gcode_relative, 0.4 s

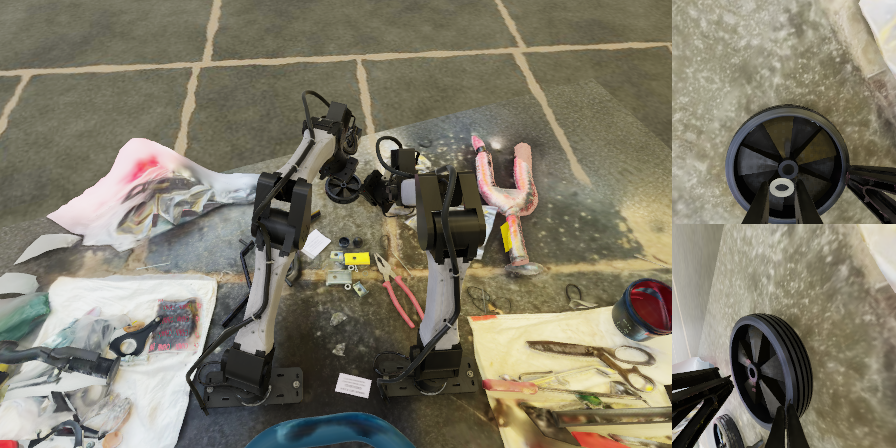R 485 -85 35, 54 52 -67, -31 -61 -73, 0. L 521 -34 57, 26 -21 -94, -55 -83 3, 15. Camera -175 20 897, 54 -3 -84, -6 -100 0

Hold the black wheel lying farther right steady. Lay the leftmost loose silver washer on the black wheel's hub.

T1 G91 G1 X0.0 Y0.0 Z-0.4
T2 G91 G1 X-1.1 Y-4.8 Z-4.7 A0.0 B0.0 C0.0 S10.7
